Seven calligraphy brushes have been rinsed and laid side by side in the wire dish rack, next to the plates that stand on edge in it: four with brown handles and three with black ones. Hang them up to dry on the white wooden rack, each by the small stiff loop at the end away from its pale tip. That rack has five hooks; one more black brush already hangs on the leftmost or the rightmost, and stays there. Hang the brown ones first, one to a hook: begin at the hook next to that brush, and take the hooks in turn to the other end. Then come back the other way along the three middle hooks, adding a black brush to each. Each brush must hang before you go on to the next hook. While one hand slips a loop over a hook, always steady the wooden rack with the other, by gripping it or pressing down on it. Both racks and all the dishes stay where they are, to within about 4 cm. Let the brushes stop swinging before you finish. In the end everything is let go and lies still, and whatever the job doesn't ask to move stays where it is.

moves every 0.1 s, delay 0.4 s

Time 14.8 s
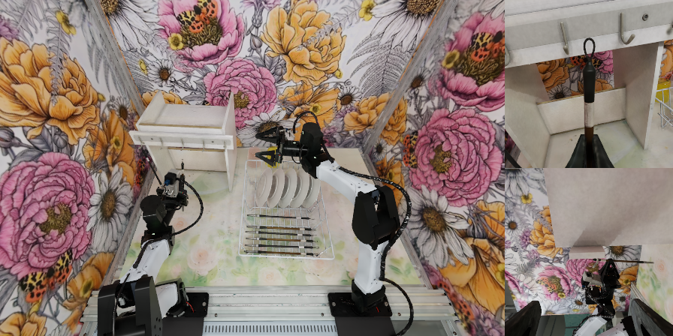C549 R500634391401501513501600498087 L434657375518500598597515483006

R480504508 L480477500515497498495
R482505508 L483477501515497499495
R485505507 L486476502514497500495
R487505507 L487474503514496500495
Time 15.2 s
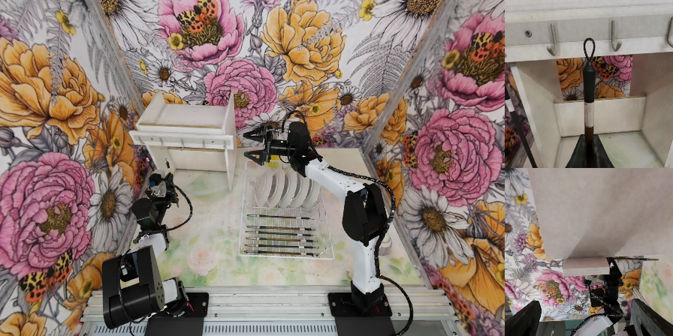C549 R490634393401501513501600497087 L422658377510492599599506490006

R489504506 L489472504514496501495
R489504505 L490470505514496502495
R490504505501501500500 L492470506513496503495
R490504505 L495471506513497503495
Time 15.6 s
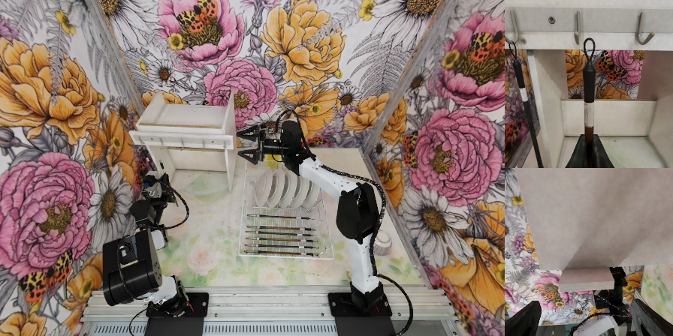C549 R485634394401502514502600497087 L417661379506489599600500494006

R490504505 L497472506512497503495
R490504505 L499473507511498504495
R490503504 L502472507511499504495
R490502504502502500500 L502471507511499505495
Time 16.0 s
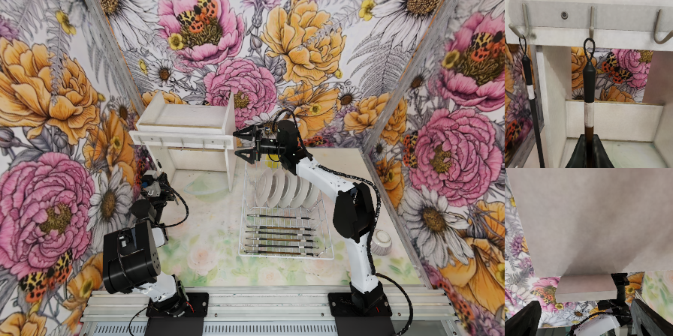C549 R482634394401502514502600497087 L414662382503487599600497497006

R493503504 L501472504510499504495
R495503504 L500473502510499504495
R497504504 L499473500510499505495
R498504504 L499474500510499505495
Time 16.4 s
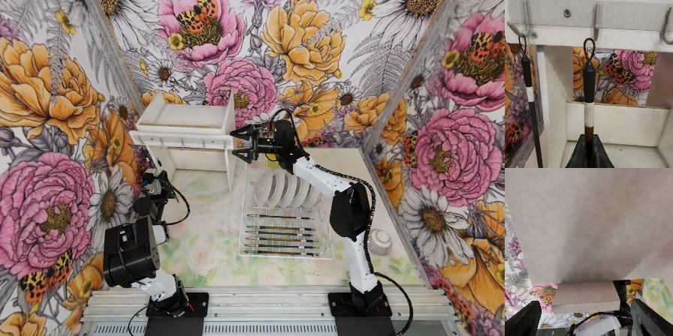C549 R480634395401502513502600497087 L414662384501486599600496498006

R498503503 L500474500510500505495
R498504503 L500474500510500505495
R498503503 L500477499509500504495
R498502502 L501484498506500503495
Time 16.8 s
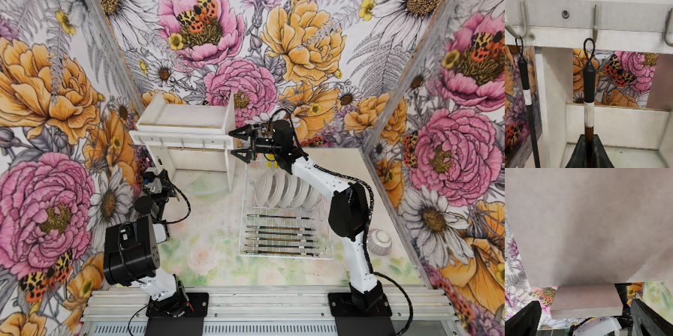C549 R479634395401502514502600497087 L415661385501486599600496499006

L500491498504500502495
R500497500 L500495499
R500496499 L500497500
R500496499
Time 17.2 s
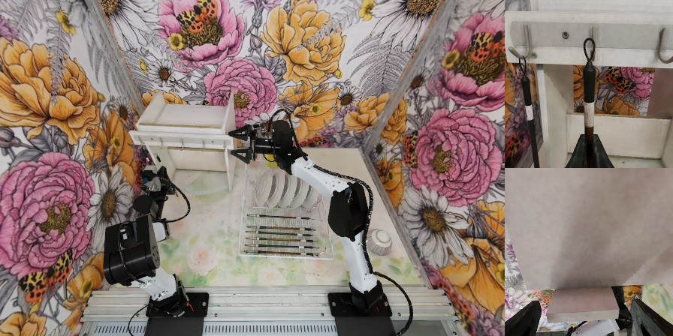C549 R478636396401502515502600498087 L414657385501480598600498499006

R500496499
R500496499 L500502500
R500496499 L500503500
R501497500 L500502500
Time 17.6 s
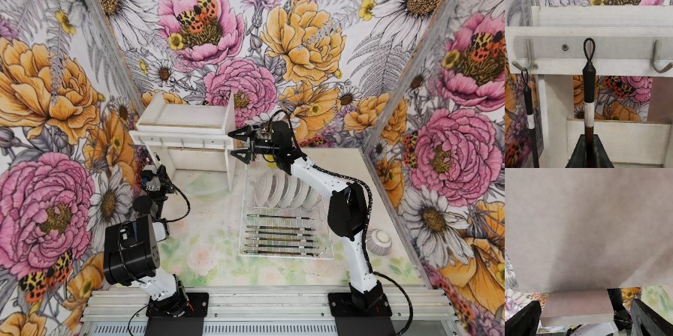C549 R478636396401503515502600497087 L415654385501477597600500498006

R501498500 L500502500
L500502500
L500502500
L500502500
L500502500
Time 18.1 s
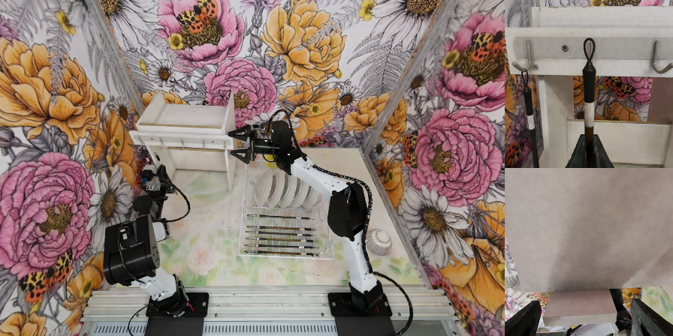C549 R478636396401502515502600498087 L415654385501476597600500498006

L500502500
L500502500
L500502500
L500502500
R500498499500499501465 L500503503
R500497499500499501465 L501504506
R500497499499500500481 L501505509498501499495
R500501499498500499493 L501503510
R500501499498500499493 L501501511
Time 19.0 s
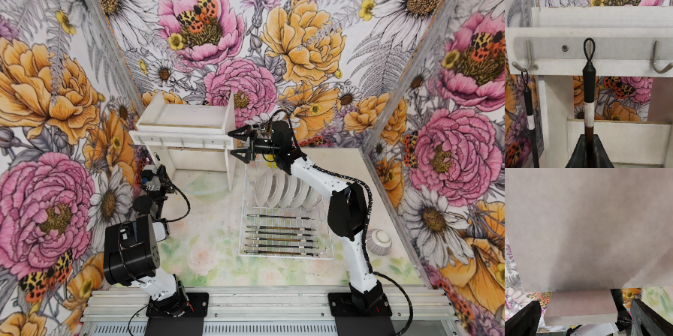C549 R478636396401502515502600499079 L415654385501477597600500499006

R500501500498500499493 L501502511
L501503508
L500502507499501500495
L500501508
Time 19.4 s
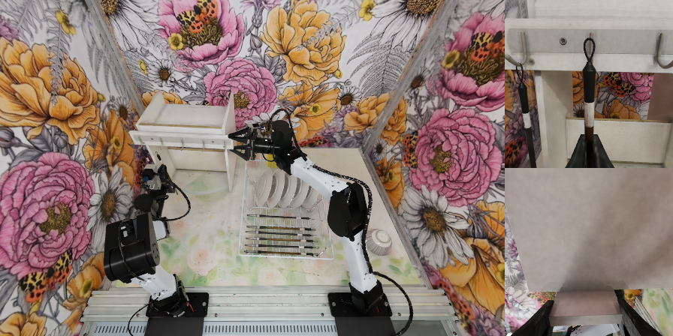C549 R478634396401501516501600500060 L415656387502478598600499498006

L500500507
L500502505
L501502503
L501501503
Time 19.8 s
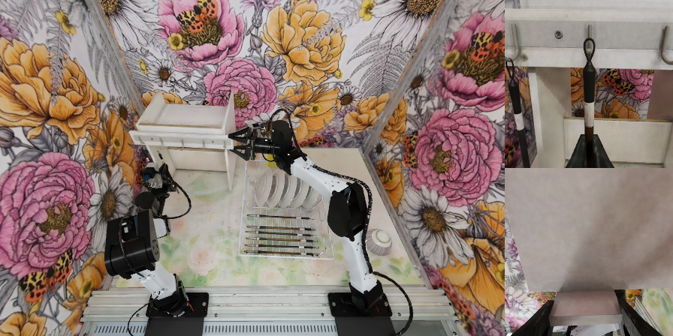C549 R478634396401501516501600500060 L415657389503479598600499497006

L501501503
L501500502
R500502499 L501500502
hold
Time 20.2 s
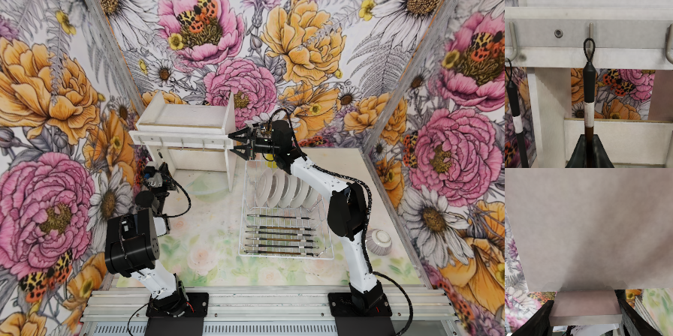C549 R478634396401501515501600500060 L415657390503479598600499497006

hold
hold
hold
hold
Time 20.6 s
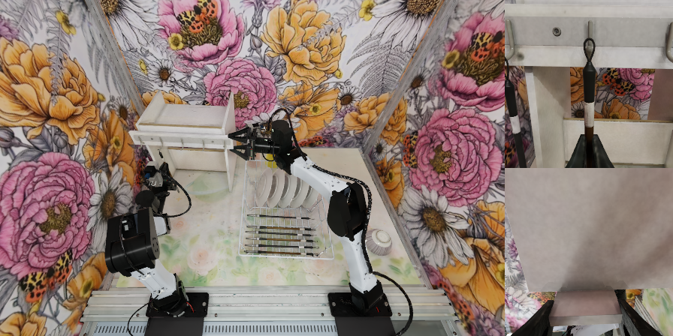C549 R478634396401501515501600500060 L415657391503479598600499496006

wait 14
L500499502
L499499505
L499502506
L500506506499500499495
L500508505
L500505504499501499495
L500504504
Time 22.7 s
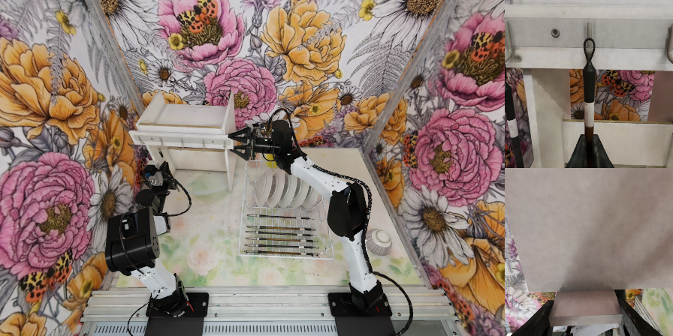C549 R478634396401501515501600500060 L415657392504479598600499496006

L500504504
L500504505
L500503506
L501500506
